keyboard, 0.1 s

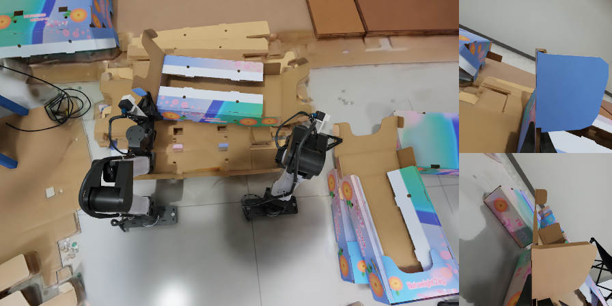R 430 868 390, 100 0 10, 6 -83 -55, 3. L -266 785 518, -1 -16 99, 91 -41 -6, 3. Camera 1017, 3 93 36, 100 -3 0

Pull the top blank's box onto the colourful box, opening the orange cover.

R> x3 L> x3
